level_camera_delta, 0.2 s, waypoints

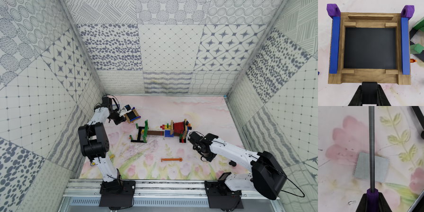R 308 835 270, 37 92 13, 63 -14 -76, 14. L -262 807 517, 33 89 32, 57 9 -82, 20. Camera 906, 0 78 62, 100 0 0

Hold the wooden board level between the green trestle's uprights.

R425529515501474521486 L520493438495551495480
